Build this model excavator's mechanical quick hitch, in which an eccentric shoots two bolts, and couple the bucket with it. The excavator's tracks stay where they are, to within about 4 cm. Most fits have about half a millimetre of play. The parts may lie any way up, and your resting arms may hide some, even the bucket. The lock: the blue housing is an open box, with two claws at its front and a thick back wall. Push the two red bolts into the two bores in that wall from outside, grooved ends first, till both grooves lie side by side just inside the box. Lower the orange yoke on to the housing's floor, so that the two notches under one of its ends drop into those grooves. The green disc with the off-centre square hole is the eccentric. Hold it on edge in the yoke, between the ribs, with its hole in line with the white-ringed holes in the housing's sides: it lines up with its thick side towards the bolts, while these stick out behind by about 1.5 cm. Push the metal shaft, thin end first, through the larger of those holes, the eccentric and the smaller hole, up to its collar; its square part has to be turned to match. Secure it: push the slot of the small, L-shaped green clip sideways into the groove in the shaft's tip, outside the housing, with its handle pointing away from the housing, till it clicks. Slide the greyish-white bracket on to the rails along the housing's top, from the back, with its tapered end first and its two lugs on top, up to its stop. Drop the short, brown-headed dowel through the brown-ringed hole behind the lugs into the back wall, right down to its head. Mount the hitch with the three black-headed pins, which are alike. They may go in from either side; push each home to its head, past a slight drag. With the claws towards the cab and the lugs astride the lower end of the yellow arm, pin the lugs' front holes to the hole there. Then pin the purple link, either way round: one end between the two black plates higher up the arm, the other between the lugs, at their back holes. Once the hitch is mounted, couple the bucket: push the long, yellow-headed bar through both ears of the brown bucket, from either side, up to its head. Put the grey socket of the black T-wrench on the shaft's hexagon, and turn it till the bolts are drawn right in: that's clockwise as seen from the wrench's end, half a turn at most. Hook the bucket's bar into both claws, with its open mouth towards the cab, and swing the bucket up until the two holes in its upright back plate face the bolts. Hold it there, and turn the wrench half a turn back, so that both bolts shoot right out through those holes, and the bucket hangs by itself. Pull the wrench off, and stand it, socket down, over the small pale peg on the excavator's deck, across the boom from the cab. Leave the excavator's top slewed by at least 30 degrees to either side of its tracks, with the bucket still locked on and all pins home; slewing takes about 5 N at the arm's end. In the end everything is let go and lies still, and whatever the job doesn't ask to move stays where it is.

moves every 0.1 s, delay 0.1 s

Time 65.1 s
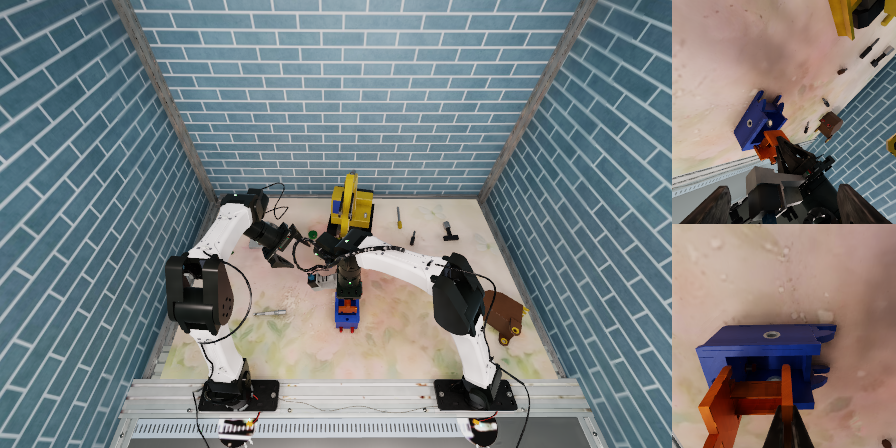C550 R510695346502600498503502600006 L478671365569572496561444556075

hold
R499501500
R499501499
R498502499
R497503498
R497505499
R497507499
R498508500
R498509500
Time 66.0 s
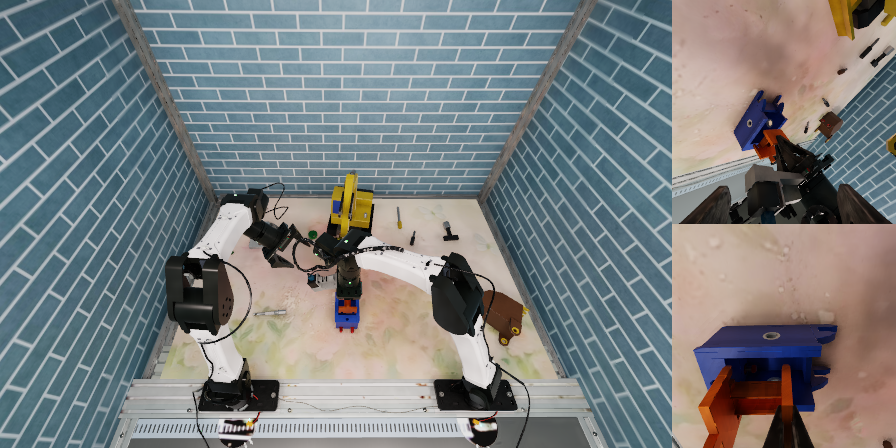C550 R510696346502600498503502600006 L478671365569572496561444556075

R499510499
R501511497
R501510497
R501508498
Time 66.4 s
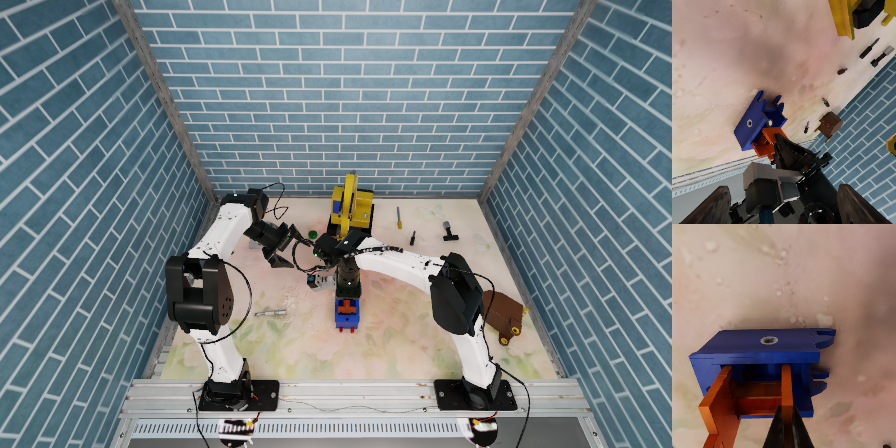C550 R510697346501600498503502600006 L478671365569572496561444556075

R500505498
R500505498
R500505497
R500505498
R501503499
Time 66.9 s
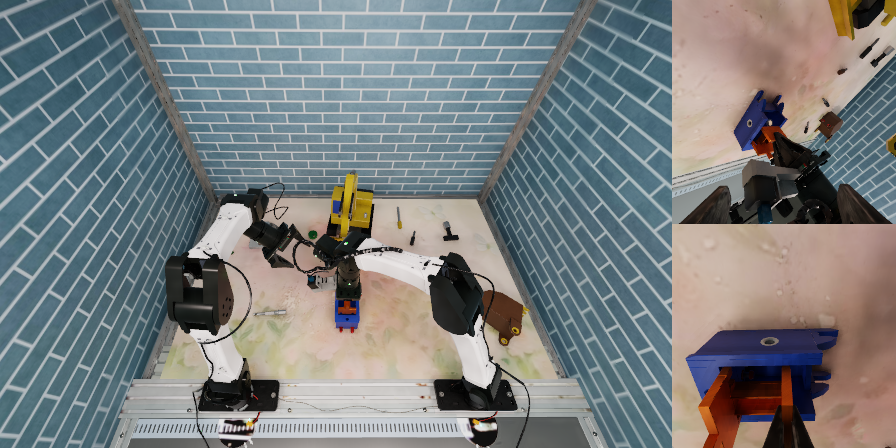C550 R510698346502600498503502600006 L478671366569572496561444556075

hold
hold
hold
hold
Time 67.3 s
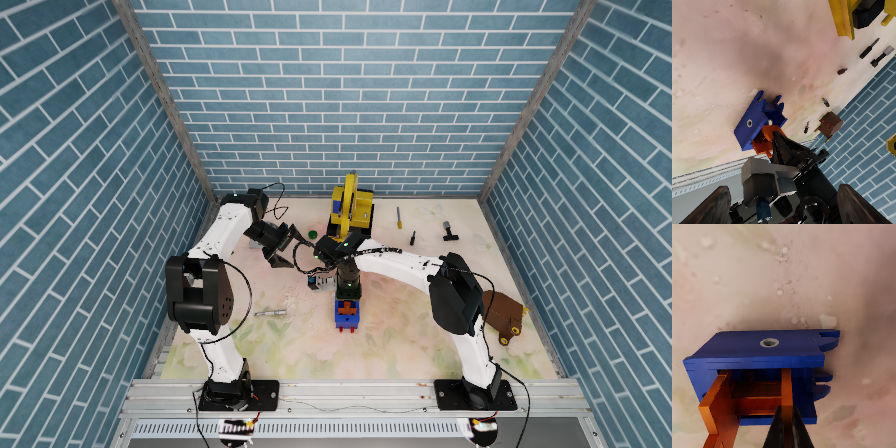C550 R510699346502600498504502600006 L478671366569572496561444556075

R499504500501500501495
R499508501
R498512502
R498513503
R498516503
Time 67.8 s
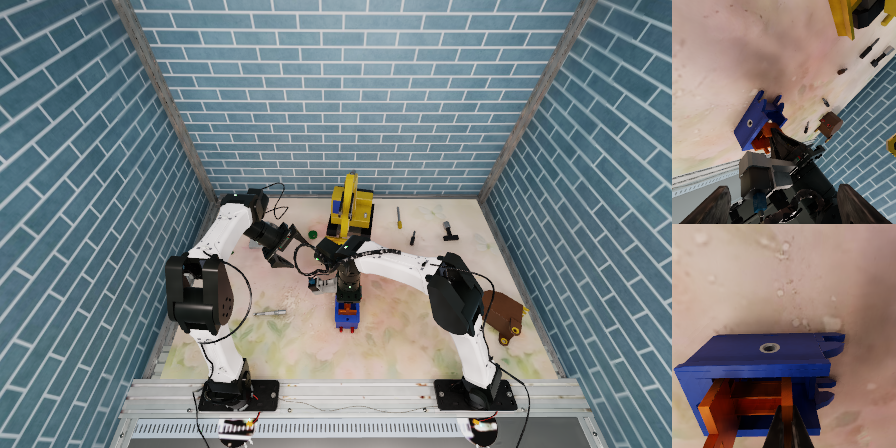C550 R510701346501600498504502600006 L478671366569572496561444556075

R498517502
R498513503
R498510503
R498508503
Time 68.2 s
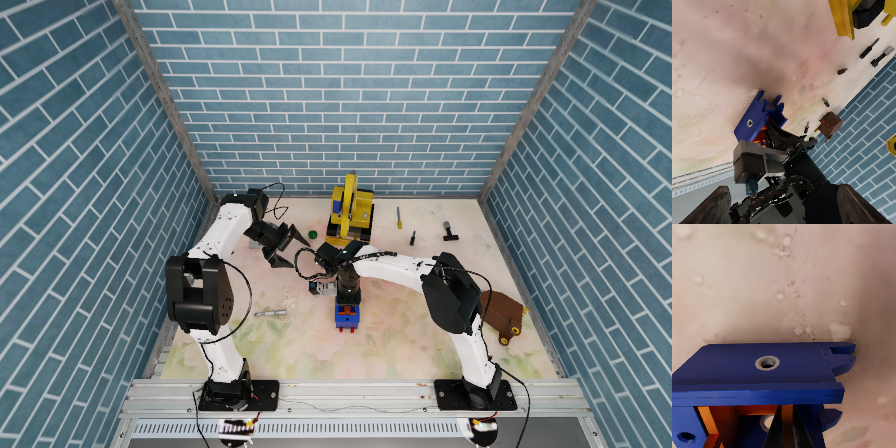C550 R510706346502600498504502600006 L478671366569572496561444556075

R499508502
R500509502
R500509502
R501508502500500499495
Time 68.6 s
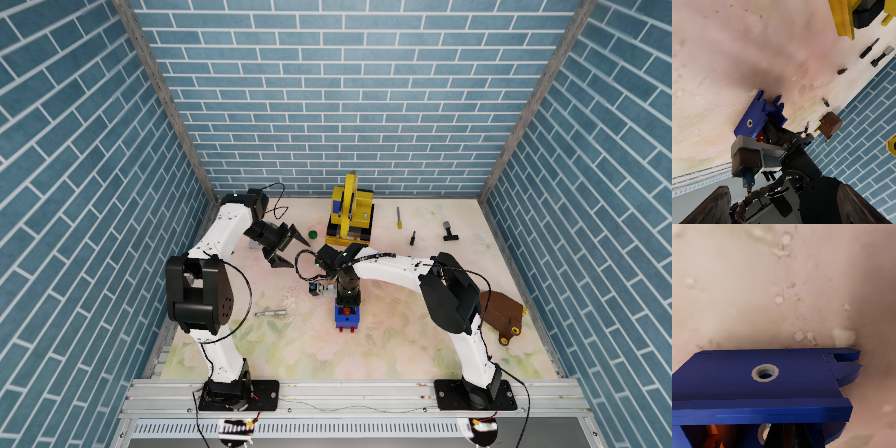C550 R510709346501600499504501600006 L478671366569572496561444556075

R501506502
R501504502
R501503502
R501503502
R501503502
R501503502
R501503502
R501503501
R500503501
R500503501
R500503501
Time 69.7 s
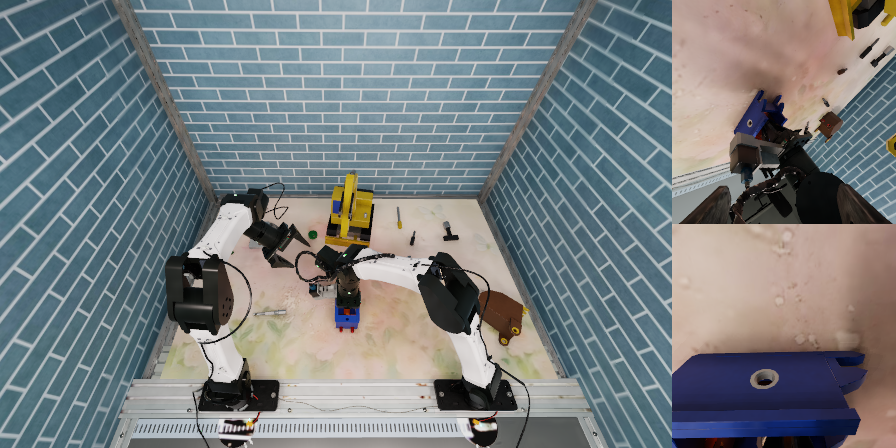C550 R510710346501600498504502600006 L478671366569572496561444556075

R500503501
R500503500
R500503500
R500503500
R500503500
R500501500 L500503508508504501481
R499499499 L501507515515508502481
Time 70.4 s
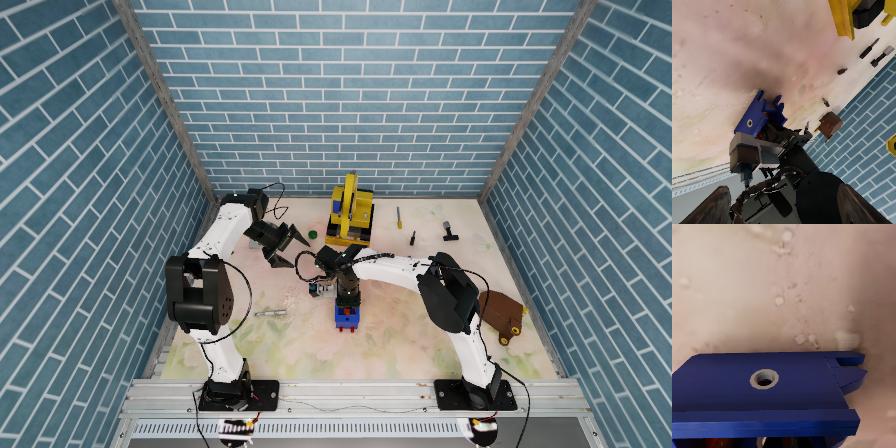C550 R510710346502600498504502600006 L478671366569572496561444556071

R499499499500500500514 L500512523522512503489
R499499499500500500513 L500516526525514504500
R501498499500500500511 L499520528526516505500
R502492498 L499521528527516505500
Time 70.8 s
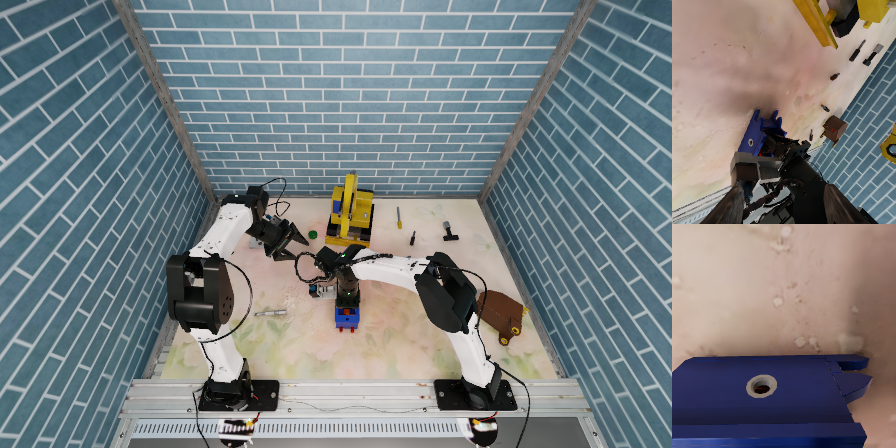C550 R511711346503600498504502600018 L477673372569573503566436540057

R504485497500500499500 L500520529528516505500
R506478496499500498500 L500519528528516505500
R508466496 L500518529528516505500
R508455496 L500518530528516506500
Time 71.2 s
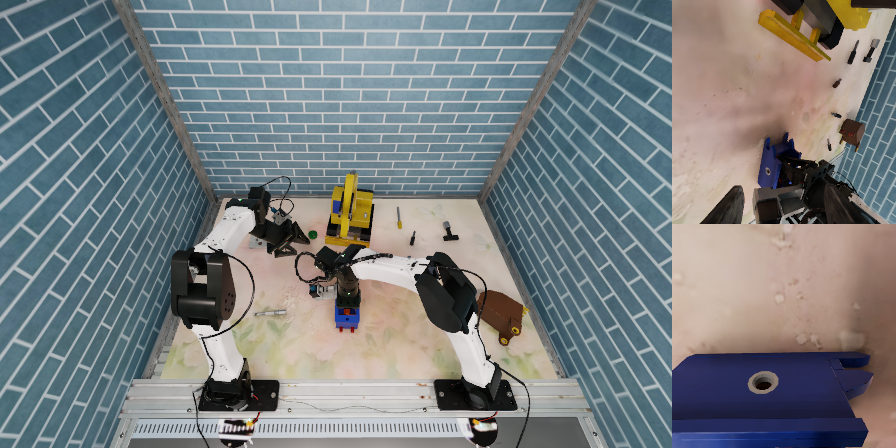C550 R511710346504600497504502600018 L477678379567573511571432516057

R514447492 L499517529528516506500
R521442488501500502500 L499516528527515506500
R521445488501500503500 L499512523522512504500
R527447485502499504500 L499511521521511504500
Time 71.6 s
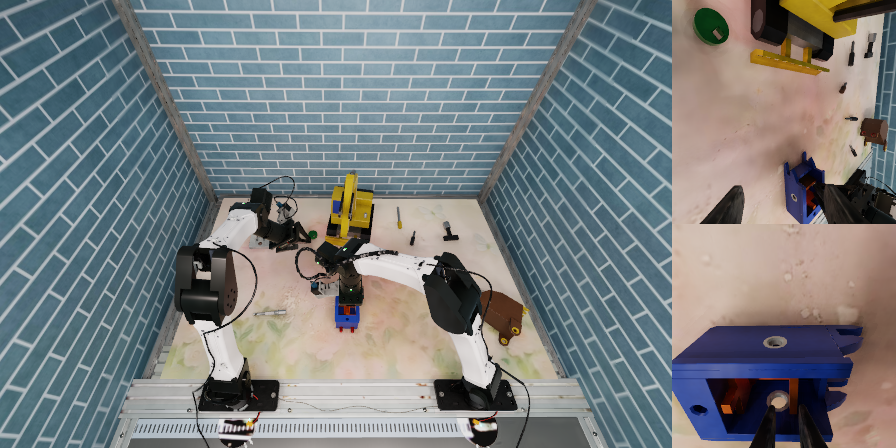C550 R514702344506600496504503600018 L477683386567572518574433491057

R534454483501499503500 L500511520520511504500
R539459481 L500512520520511504500
R542463486501498503500 L500513521521511504500
R545468490502497504500 L500513522522512504500
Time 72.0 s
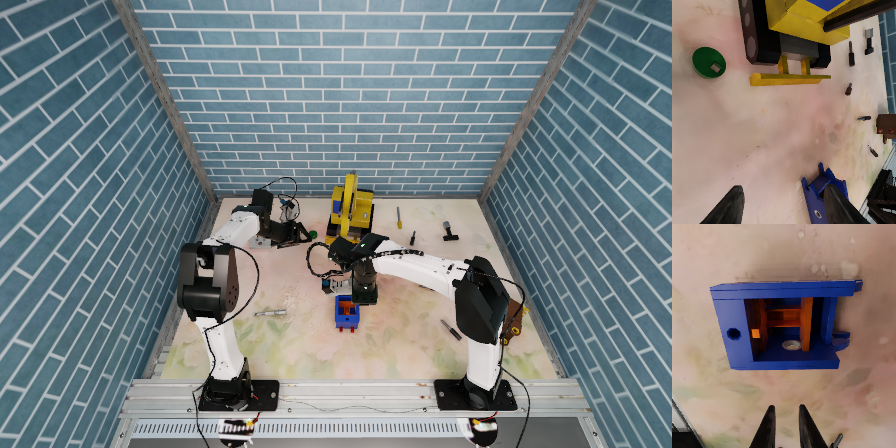C550 R522692340505600497504503600018 L477686390567570523574438474057

R543475492502497504500 L500511521520511504500
R540485500503497504500 L500509522520511504500
R537494505503497504500 L499509521520510503500
R537501509503497504500 L499508521521510503500
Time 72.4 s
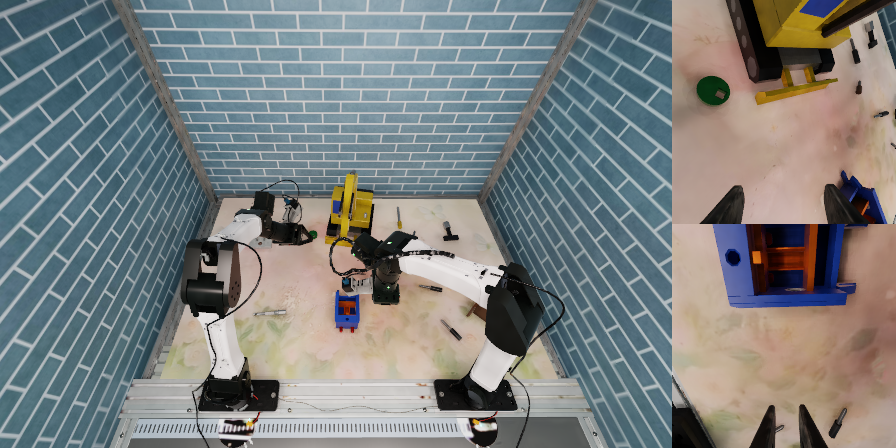C550 R536690340504600497505503600018 L478690395568569527572445458057

R534506513503497504500 L499509521522511503500
R530508516504496505500 L500510521522512503500
R524507516505496505500 L500508520521511502500
R518503512504497505500 L500510521522512502500
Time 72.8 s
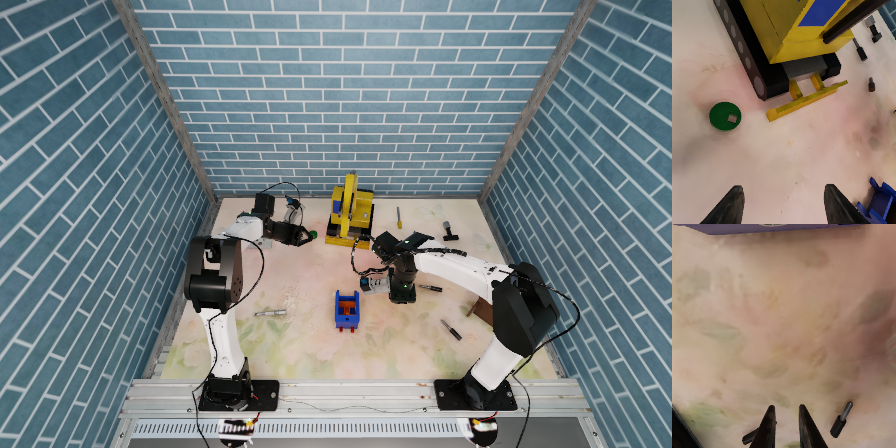C550 R549697343506600495507505600018 L477694400568566532570455444057

R513500509504497504500 L500511522523513502500
R506495505504497504500 L501513524525515502500
R502492502503497504500 L501513525526515503500
R500489500503498503500 L501510526527515503500
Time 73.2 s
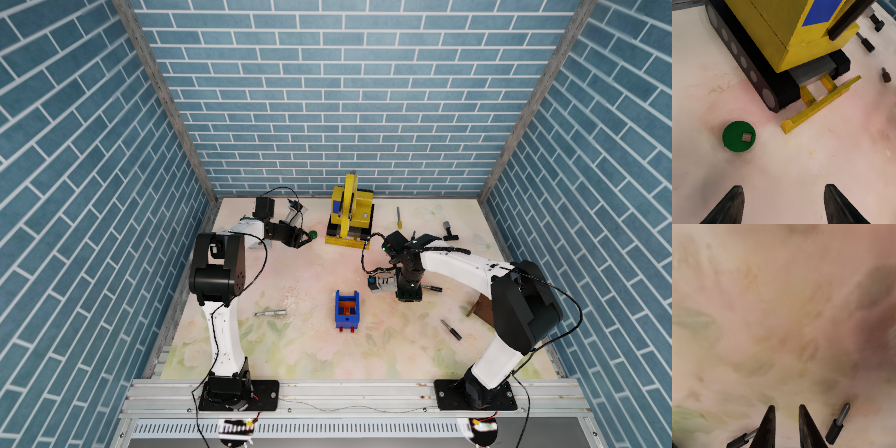C550 R553700346505600496506504600018 L477699406570562535564467431057

R500489499502498503500 L501504526526514502500
R500488498502499503500 L502498524524512501500
R500488498502499503500 L502495522522510501500
R500489498502499503500 L502494519520509501500
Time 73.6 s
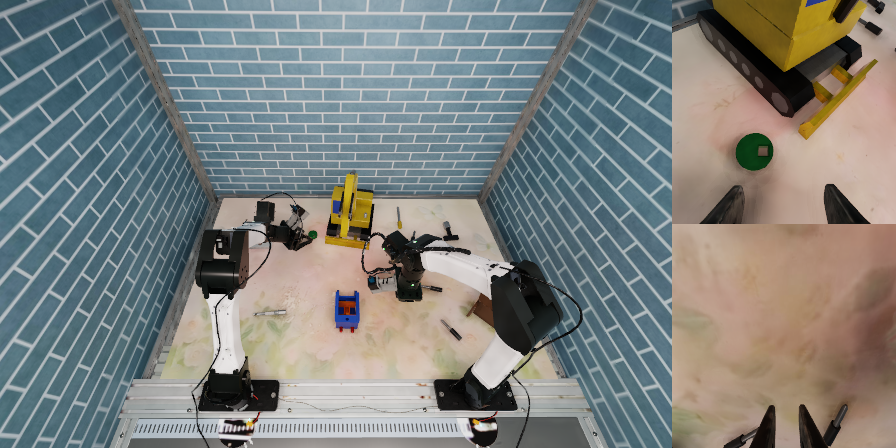C550 R553700347504600497505503600018 L477705410573558537557480420057

R500491497 L502495518518509501500
R501496496 L501496517516508500500
R501500496 L500496515514507500500
R500501497 L500497513512506500500
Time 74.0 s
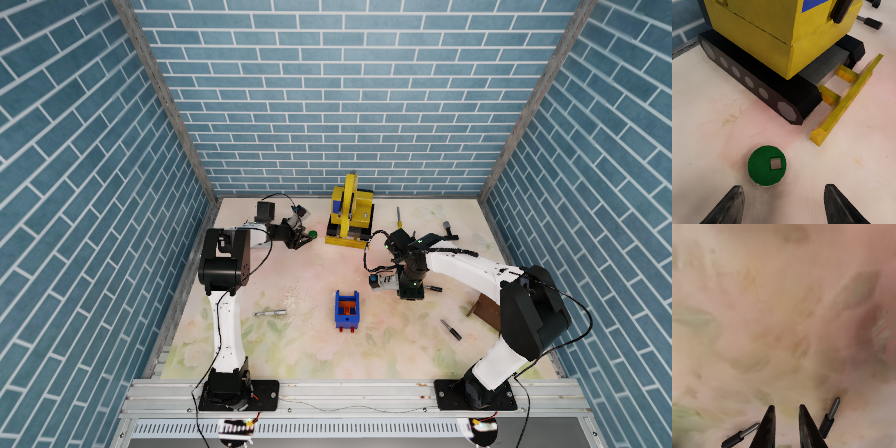C550 R553697347502600500504500600018 L477706414574554539552490415057

L500498512511505500500
L501497510510504500500
L501496508508504499500
L500494507507503499500
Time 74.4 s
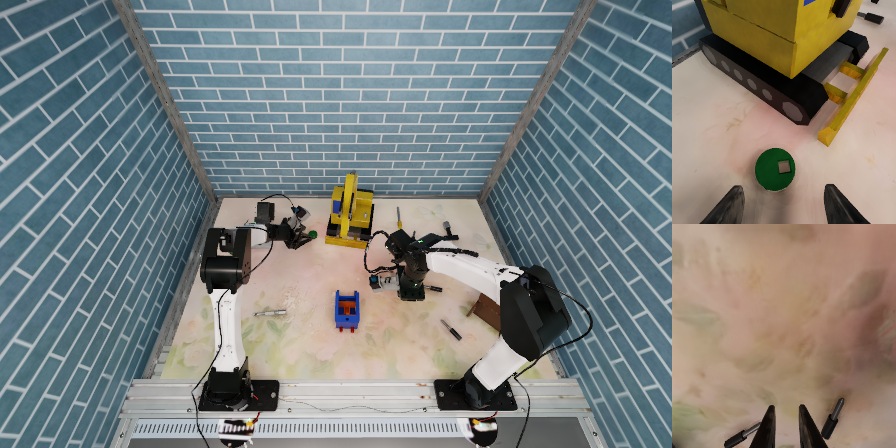C550 R553697346502600499504501600018 L477707416575553539549495413057

L500494507507503499500
L500494506506502499500
L500494506506502499500
L501495505505502499500
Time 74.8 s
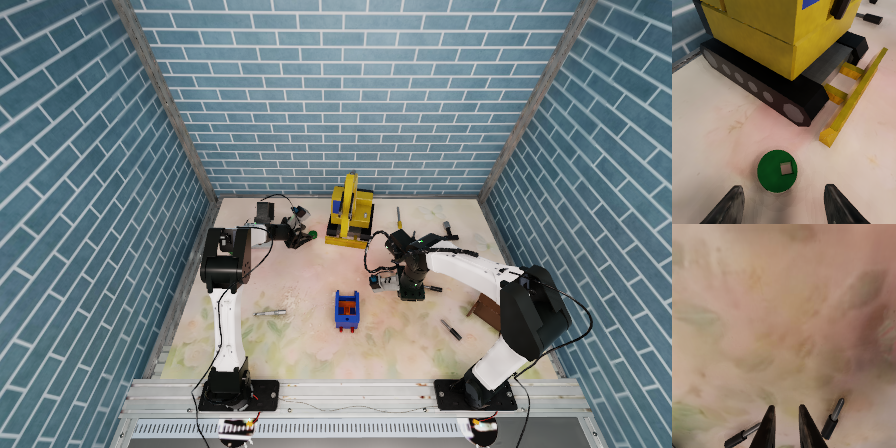C550 R553697346502600499504501600018 L477707416576552540548497412057

L500496504504501500500
L500498502
hold
hold
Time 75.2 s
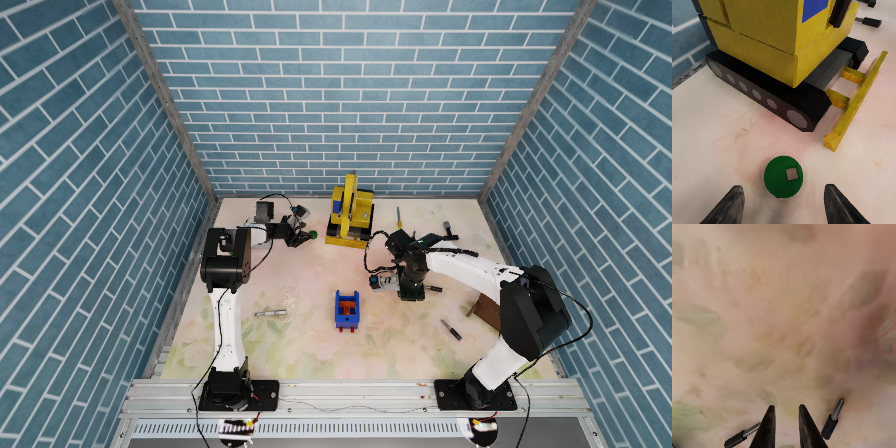C550 R553697346502600499504501600018 L477706418577550541547500412057

hold
hold
L502503503500494500500
L504504507500487499500
L507511507500484499500
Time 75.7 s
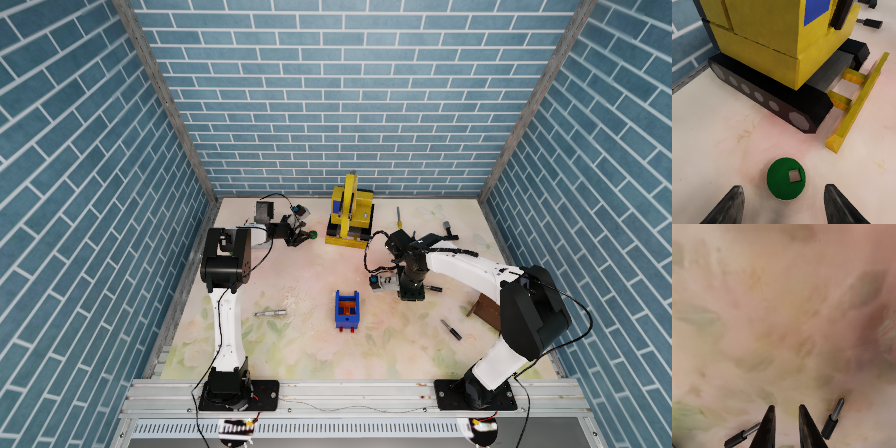C550 R553697346502600499504501600018 L477706418576549543548501413057

L509512508499484500500
L511506509501487500500
L509504509501491500500
L506507506500493500500
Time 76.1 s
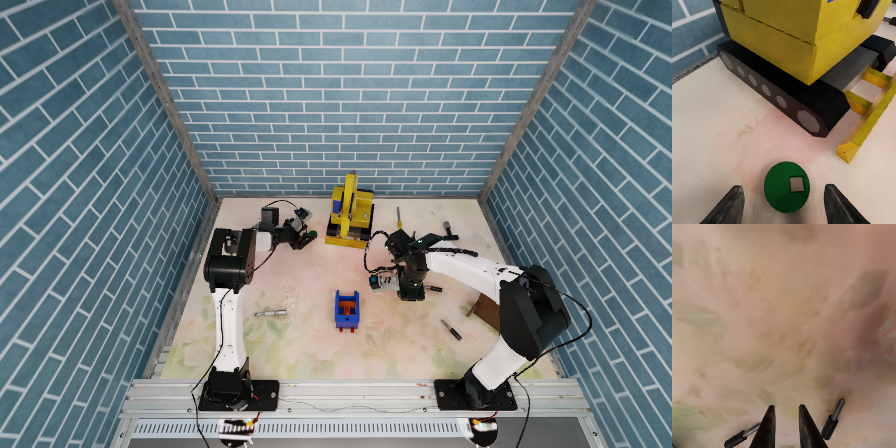C550 R553697346502600498504502600018 L479709419571549551558501418057

L504511504498495501500
L506514501497496501500
L507513500497497501500
L508511501498498501500
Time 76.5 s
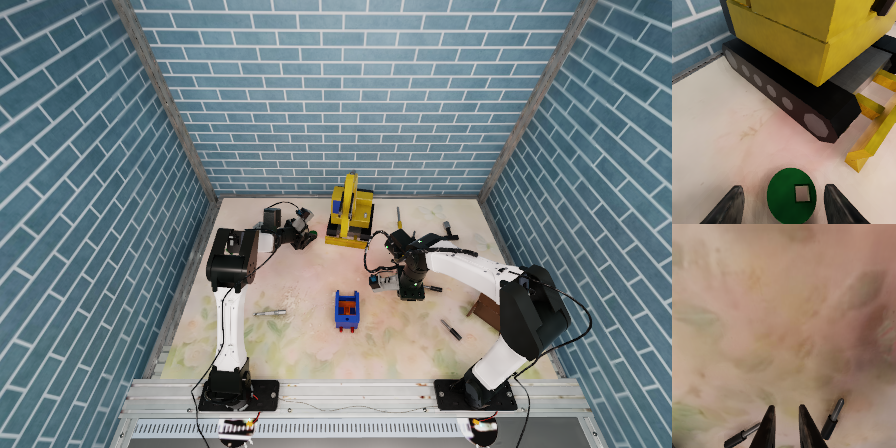C550 R553697346502600498504501600018 L480711421570549553560500420057

L507508502
L505506502
L504503503
L504500503
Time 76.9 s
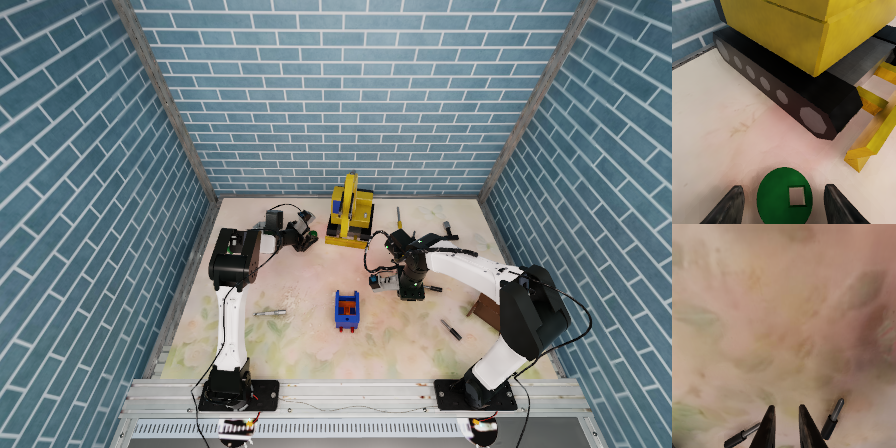C550 R553697346502600498504501600018 L481714420570549552560500420057

L504500503
L504500503
L503500502
L502500502
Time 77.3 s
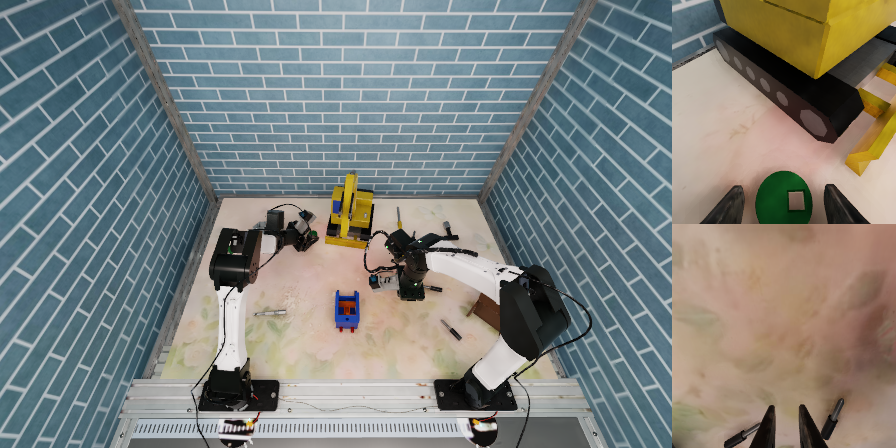C550 R553697346502600498504501600018 L481714420569550552560500420057

hold
hold
hold
hold
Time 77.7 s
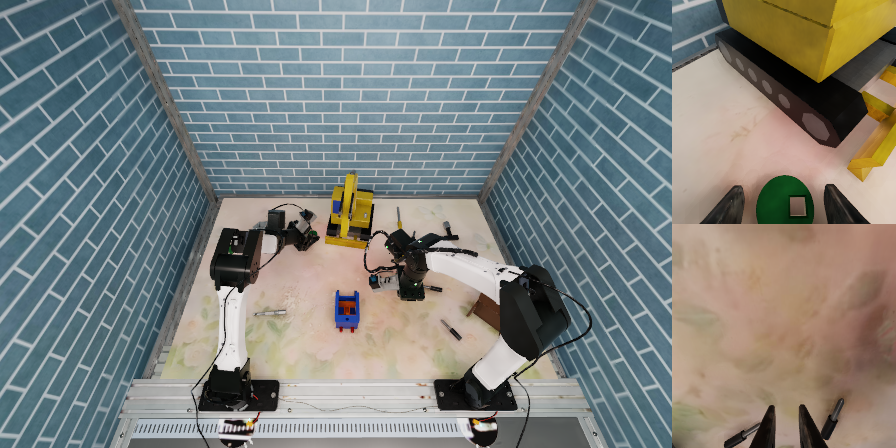C550 R553697346502600498504501600018 L482714421568550553562500421057

hold
L500501499500500500468
L500501499500500500468
L500500499500500500483
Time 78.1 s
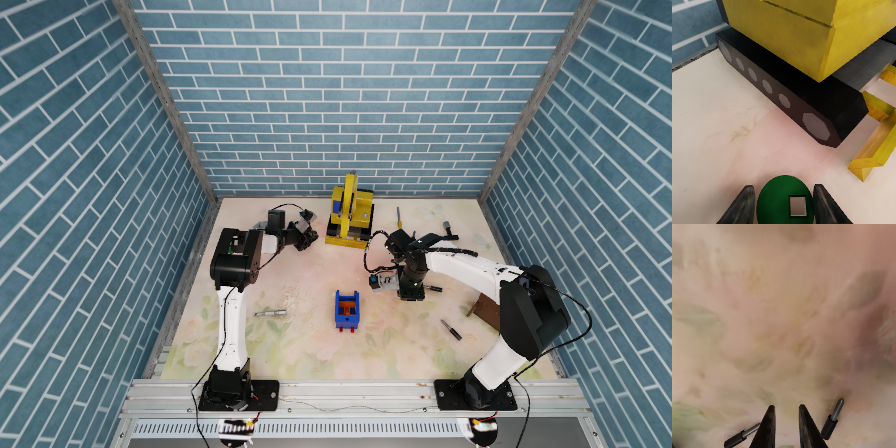C550 R553697346502600498504501600018 L482714421568550554562500421038

L500500499500500500490
L500500499500500500490
L500501499500500500490
R492496500502497507520 L499494493497501499490
R483491500504493514520 L498488487494502498490
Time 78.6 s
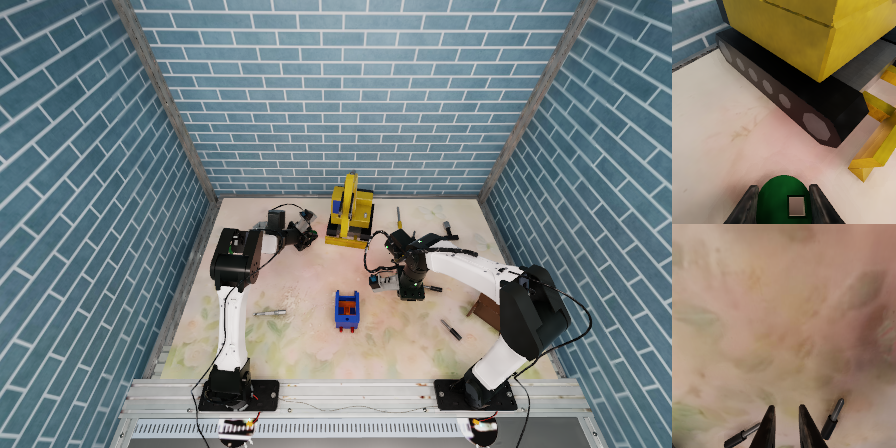C550 R553697346502600498504501600018 L482714421568550554562500421035

R478486499506491519511 L498480475490505496490
R477481497507490522500 L498473462486508495490
R479481497507491520500 L500468459486509494490
R480483497507491519500 L498465456487510492490
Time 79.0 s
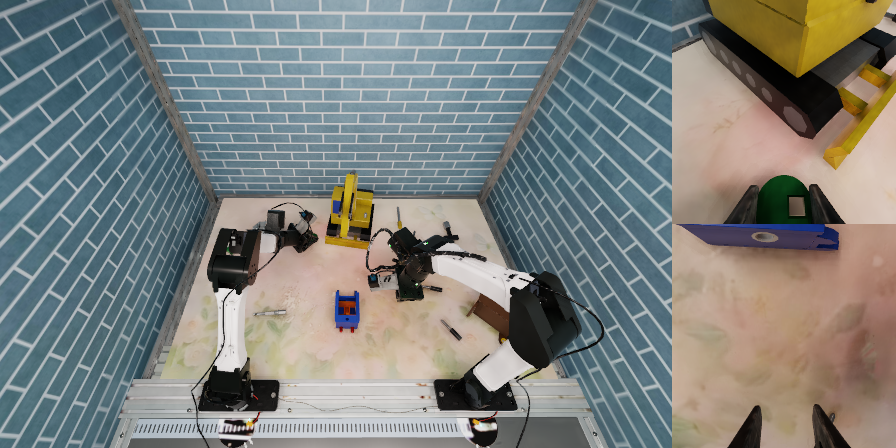C550 R548694346487599503498497600037 L482712415571553546559491420035

R481485496506491518500 L497465454487510492490
R482485495506491518500 L496468448486511491490
R485486497505493515500 L497473457489509492490
R485485497506493516500 L499471456489509492490
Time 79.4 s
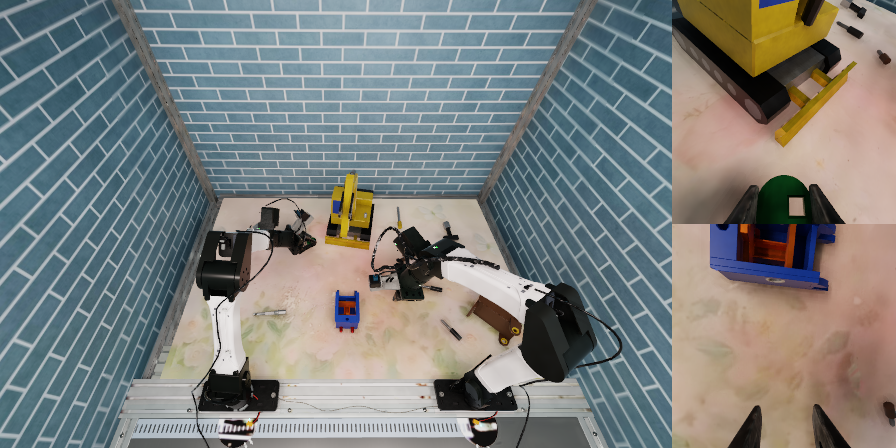C550 R544690345472596506491491599037 L482704405577554535552478418035

R484484497506493517500 L501470454488509492490
R483483495507492518500 L501466449487510491490
R486485497506493515500 L500469459490508492490
R485484497506493516500 L503469458490508491490
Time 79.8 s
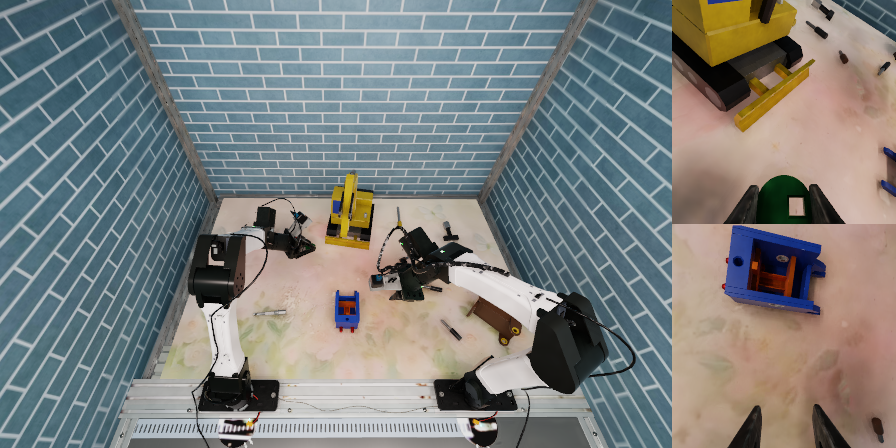C550 R540686344460591508487486598037 L482699394582553523545466418035

R484484497506493517500 L506469455488509491490
R483482496507492518500 L509466449487510490490
R485483497507493515500 L507469458490508491490
R484481498507493516500 L510467458490508490490
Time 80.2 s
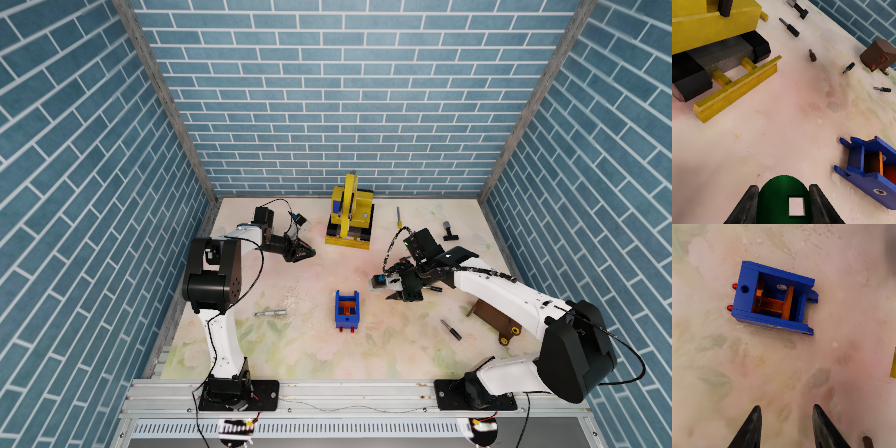C550 R537683343449585509484480597037 L483693385585551513539456419035

R484481497507493517500 L512467455489508490490
R483480496508492519500 L515465451487508490490
R482477496509491520500 L520462449487509489490
R481475496510491522500 L523461449487509489490
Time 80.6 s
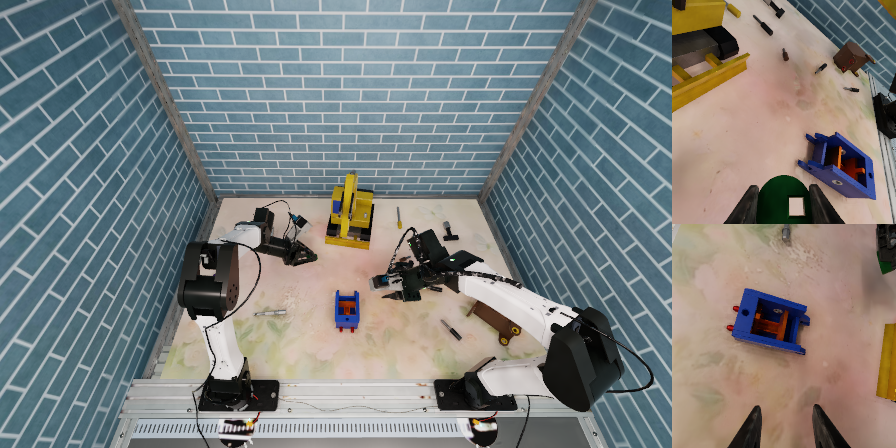C550 R533680343438578510482474595037 L486687376588547504532447421035

R481475497509491521500 L523464452487508489490
R481474496510491521500 L524465452487508489490
R481472496510490521500 L524465454486507489490
R482473496510491521500 L524465455486507489490
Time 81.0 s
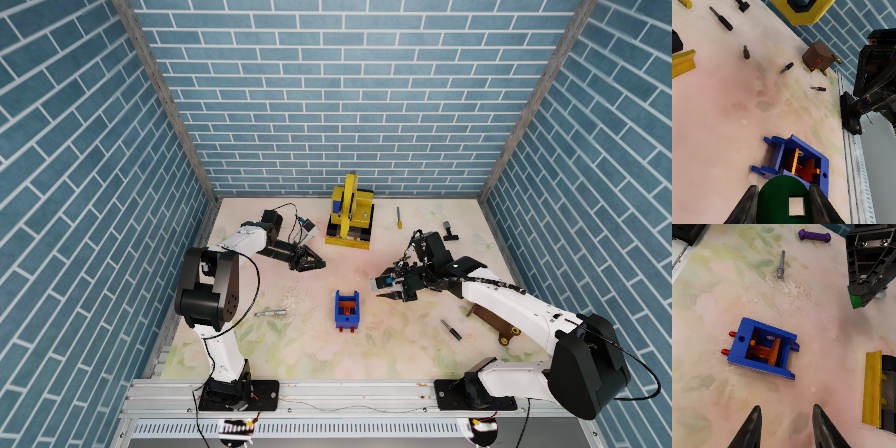C550 R529675342425566510481465592037 L494680364591541492521439424035

R483473495510490521500 L525465456485507490490
R483474494510491521500 L525466456485507490490
R484475493509491520500 L524467458485506490490
R488478494507493516500 L515473467488504492490
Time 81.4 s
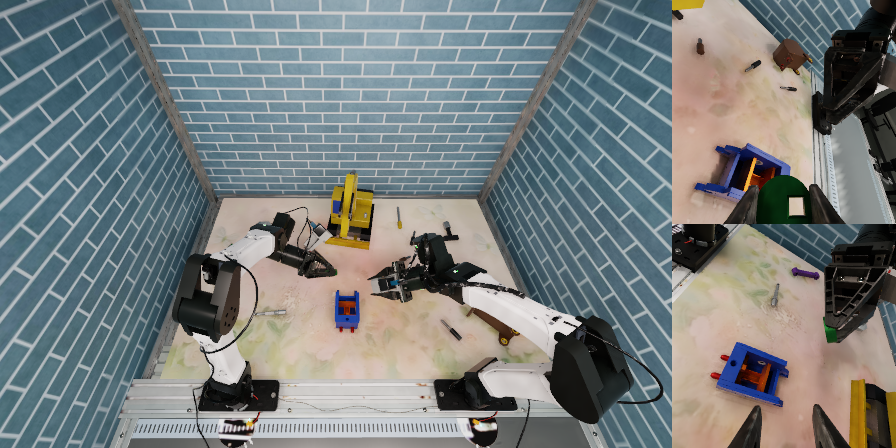C550 R524671341415553508480456588037 L502674353592535481512430430035

R489478494506494515500 L512474473490503492490
R491480494505495513500 L511476477492503493490
R492483493505495512500 L511477476492503493490
R493484494504495511500 L510478477493504493490
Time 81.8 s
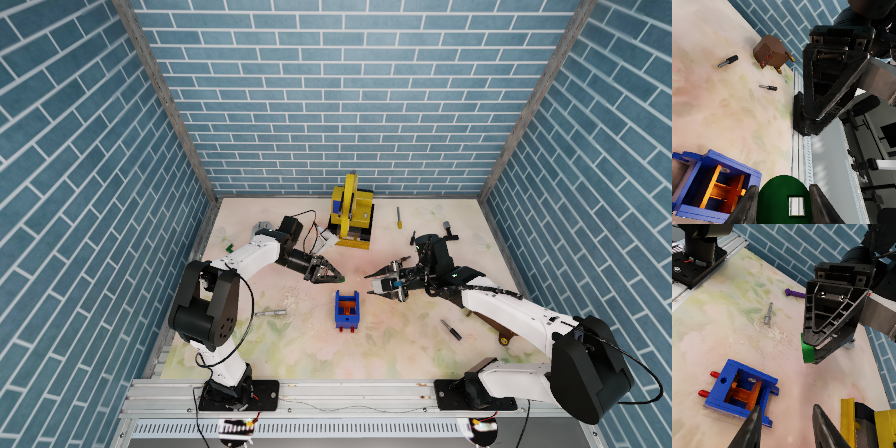C550 R522668341410543506482450585037 L507671347592530475507424435035

R494485494504495511500 L507479480494503493490
R493487493504495511500 L505481482495502494490
R493489492503495511500 L504483482496502495490
R492489492503495510500 L503482483497503495490
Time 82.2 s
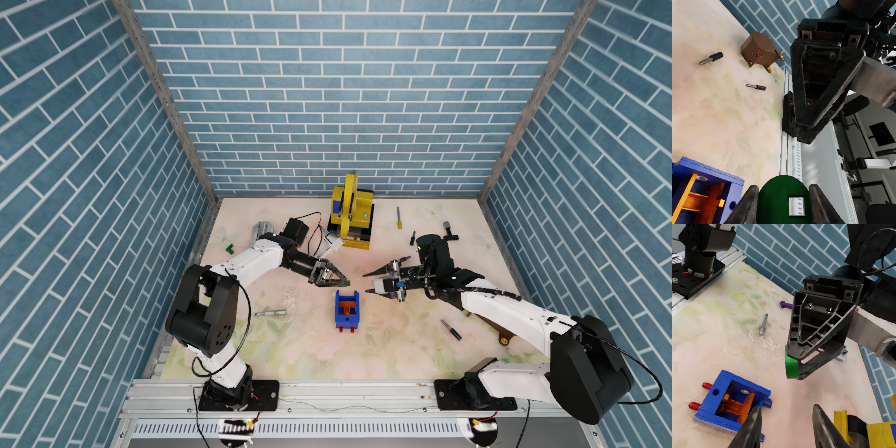C550 R520665340407536505483446583037 L510669343592527472505422438035

R491489492503495510500 L501483487497502495490
R491489492503494510500 L499486489497502495490
R493493492502495509500 L498486490498502496490
R494495493501496507500 L498487490498502496490
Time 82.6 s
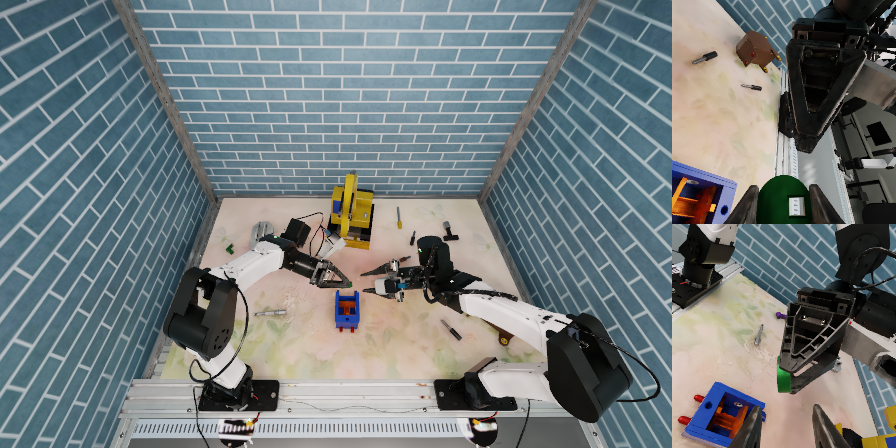C550 R519663340405530503485443581037 L511668342592526471504421439035

R496495493501496506500 L498487490498502496490
R497495493501497504500 L498487490498502496490
R498497493501497503500 L498488491499501496490
R498498493500498503500 L498491493499501497490
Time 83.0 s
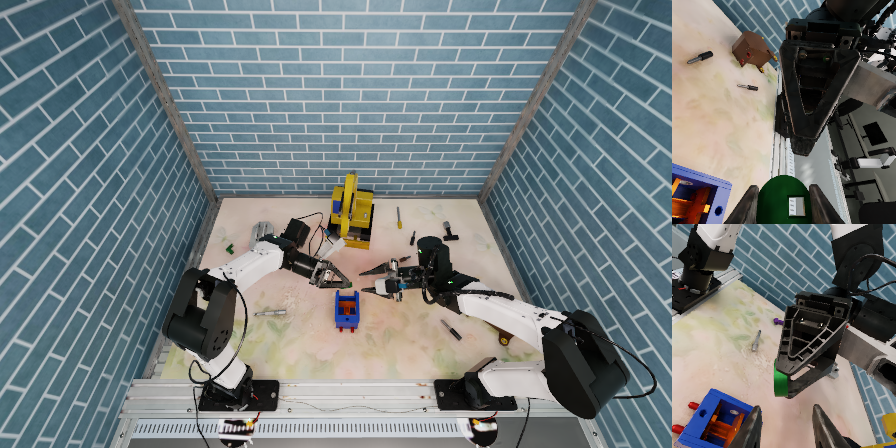C550 R518662340404526502486442580037 L511667341592525471502420440035

R499498494500498502500 L499496495
R499497496
R500496499 L500503500
R500497499 L500503500
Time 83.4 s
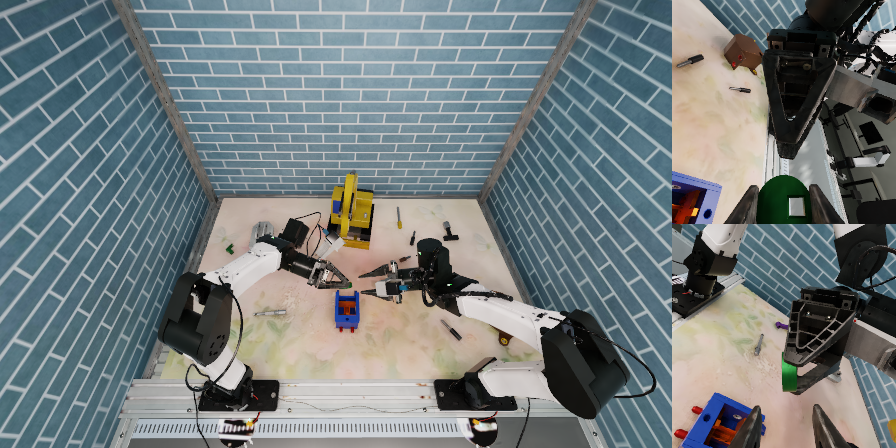C550 R517663338403525500485442580037 L511664339593522470499420440035

R500498500 L500503501
L500502501
L500502501
L500502501
L500502501
L500502501
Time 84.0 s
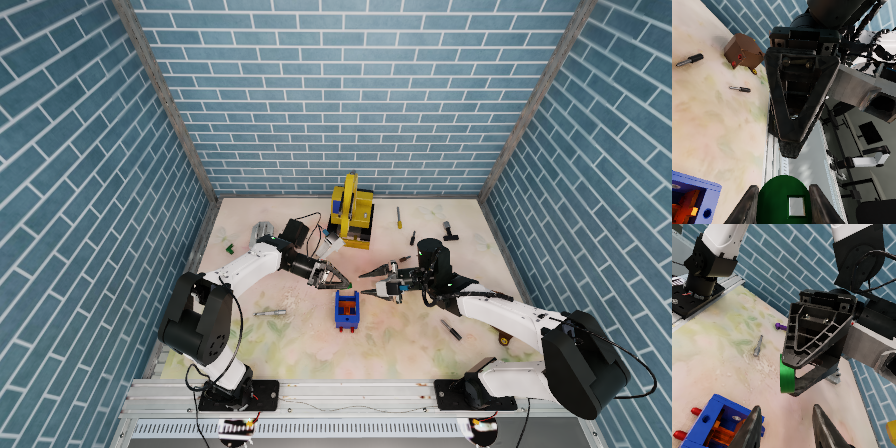C550 R517662338403524500485442580037 L511664339593522469499420440035

L500502501
L500502501
R497499500 L500502501
R493498500500501500500
R488499500
R486499503500503501500
R487500507500504501500
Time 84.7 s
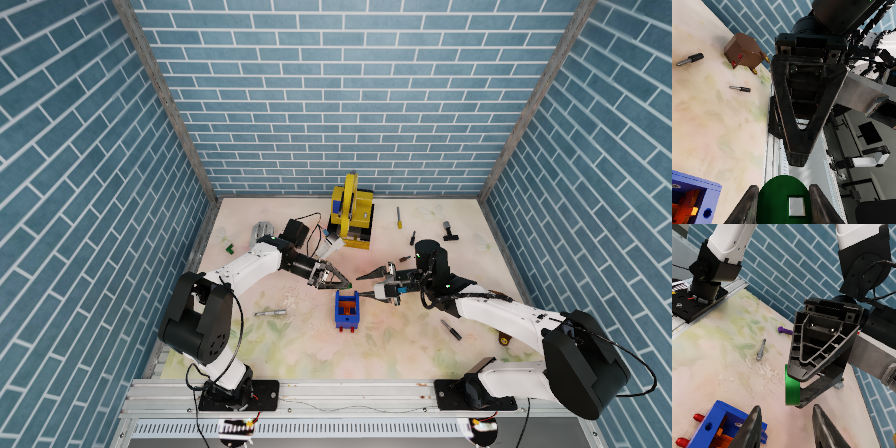C550 R515661336403524497484442580037 L511664339593522469499420440035

R489502509500504500500
R490505510499504499500
R490504509500504499500
R489503509500504499500
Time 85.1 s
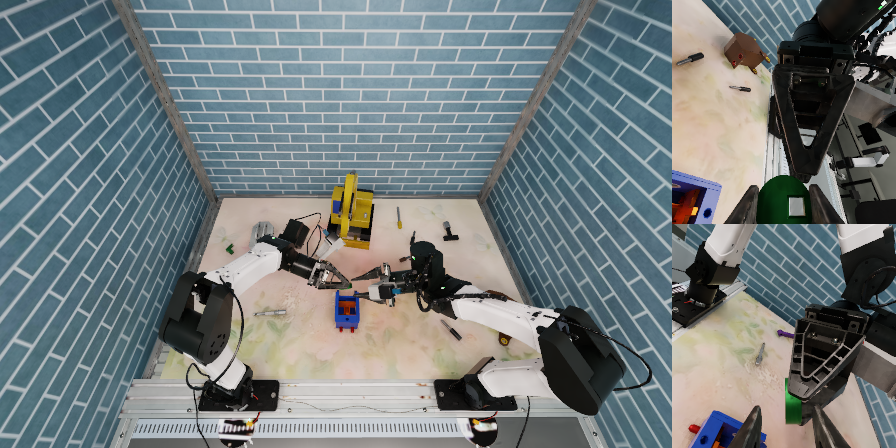C550 R512662335403523498484442580037 L511665339593522469499420441035

R490502509501503500500
R490501509501503500500
R492501508
R494500507
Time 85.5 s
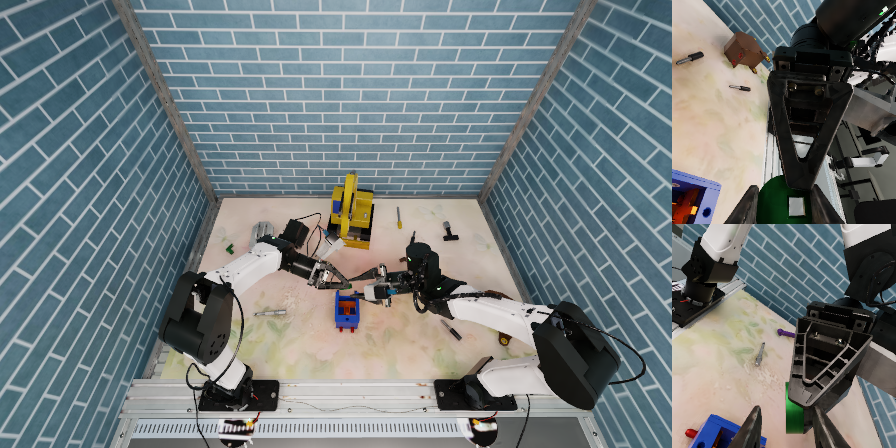C550 R510663336403524498485442580037 L511665339593522469500419441035

R496498507
R496498507
R496499507
R496499507
R497499506
